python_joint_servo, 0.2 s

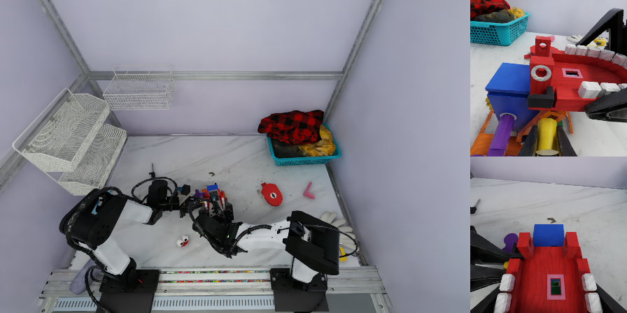R joints 71 92 44 6 50 35, 245 4 125, 88 18 -45, 20 -98 0, 80. L joints -18 100 27 41 59 25, 273 64 90, 16 -95 -27, -98 -19 5, 17. Camera -105 -70 883, 62 -1 -79, -1 -100 1
right.servo_j([1.232, 1.613, 0.773, 0.099, 0.870, 0.619])
right.gripper.move(0.080)
left.servo_j([-0.309, 1.748, 0.474, 0.719, 1.023, 0.433])
left.gripper.move(0.017)

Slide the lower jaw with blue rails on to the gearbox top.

right.servo_j([1.230, 1.620, 0.789, 0.087, 0.878, 0.620])
right.gripper.move(0.038)
left.servo_j([-0.310, 1.751, 0.475, 0.713, 1.045, 0.435])
left.gripper.move(0.000)
